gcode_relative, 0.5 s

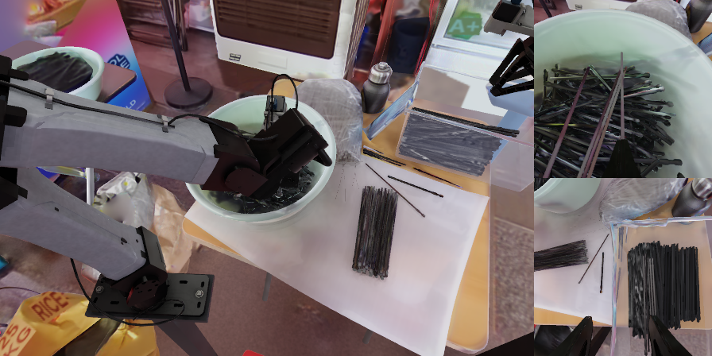R 333 -214 221, 8 54 -84, 90 -40 -18, 50. L 230 186 122, 78 -10 -62, -11 -99 2, 2. Camera -185 172 574, 63 5 -78, 5 -100 -3

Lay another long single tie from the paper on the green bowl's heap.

T2 G91 G1 X-0.4 Y-1.0 Z5.5 A-0.5 B-0.2 C0.3 S16.8
